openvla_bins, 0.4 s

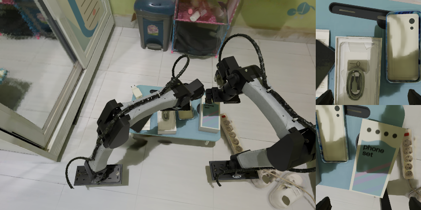R 265 -17 782, -6 31 95, 100 -3 7, 93. L 72 0 830, -6 9 99, 100 -3 7, 90. Camera 1061, 0 -48 -87

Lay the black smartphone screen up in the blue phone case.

90 132 135 125 132 144 255 95 140 114 118 129 128 244
